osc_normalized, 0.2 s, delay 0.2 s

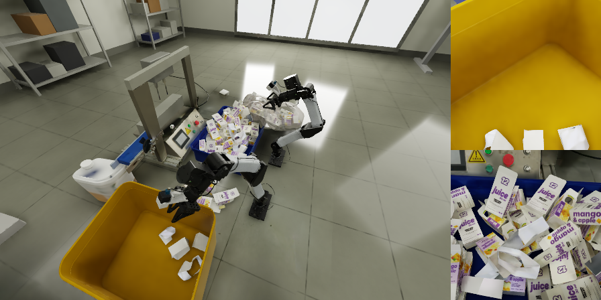R 143 -224 440, 85 -2 -53, 2 -100 7, 95. L 246 624 410, 41 67 -62, 85 -52 0, 40. Camera -44 810 1017, 30 -65 -70, -91 -42 0

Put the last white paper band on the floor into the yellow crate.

[0.000, 0.000, 0.000, 0.000, 0.000, 0.000, -1.00, 0.070, -0.117, -0.024, -0.025, 0.018, -0.063, 0.15]
